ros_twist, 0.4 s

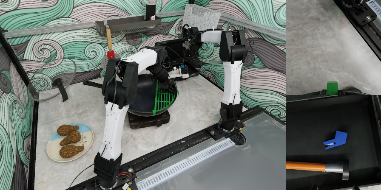R 496 -407 137, 49 -11 -86, -21 -98 1, 36. L 204 -112 174, -34 -56 -76, -85 53 -1, 12. Camera -291 292 665, 70 -32 -64, -42 -91 -1

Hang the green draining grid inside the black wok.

right_twist: {linear: {x: 0.000, y: 0.000, z: 0.000}, angular: {x: 0.00, y: 0.00, z: 0.00}}
right_gripper: {position: 0.037}
left_twist: {linear: {x: 0.000, y: 0.000, z: 0.000}, angular: {x: 0.00, y: 0.00, z: 0.00}}
left_gripper: {position: 0.030}
